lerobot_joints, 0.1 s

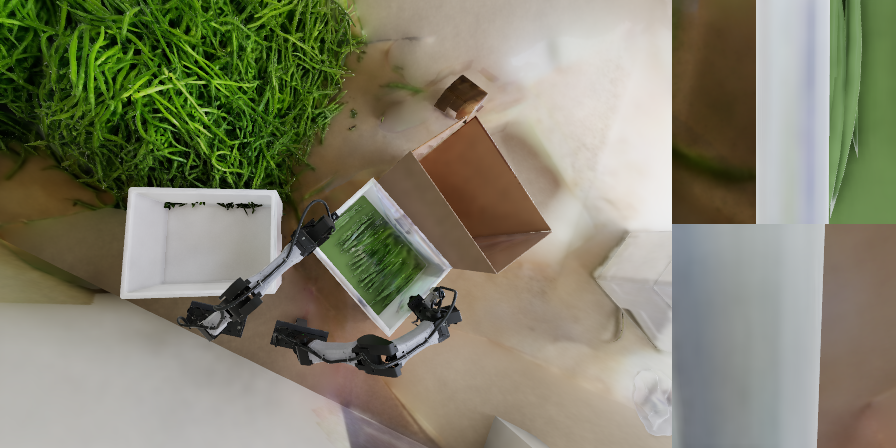R joints -61 140 119 -61 -8 -27, 271 -600 213, 21 -6 -98, -53 -84 -7, 22. L joints -33 134 109 -41 -1 0, 463 -123 223, 35 -20 -92, -54 -84 -2, 22. Camera 362 -82 1232, 14 -10 -99, 25 -96 13
{"right_j1.pos": -60.7, "right_j2.pos": 139.7, "right_j3.pos": 119.5, "right_j4.pos": -61.4, "right_j5.pos": -8.5, "right_j6.pos": -27.3, "right_grip.pos": 24, "left_j1.pos": -32.8, "left_j2.pos": 134.1, "left_j3.pos": 108.8, "left_j4.pos": -41.4, "left_j5.pos": -0.5, "left_j6.pos": 0.4, "left_grip.pos": 24}

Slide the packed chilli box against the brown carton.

{"right_j1.pos": -61.2, "right_j2.pos": 135.7, "right_j3.pos": 118.6, "right_j4.pos": -61.2, "right_j5.pos": -8.7, "right_j6.pos": -24.1, "right_grip.pos": 0, "left_j1.pos": -32.6, "left_j2.pos": 134.4, "left_j3.pos": 114.2, "left_j4.pos": -41.0, "left_j5.pos": 0.8, "left_j6.pos": 2.5, "left_grip.pos": 0}
